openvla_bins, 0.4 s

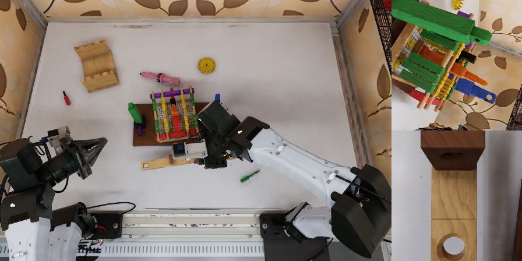R 5 77 767, -49 34 80, -15 -94 31, 24. L -242 28 692, 65 -50 56, 7 -70 -71, 0. Camera 856, 0 -33 -94

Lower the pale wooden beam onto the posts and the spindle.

124 74 80 128 128 134 0 128 128 128 128 128 128 0
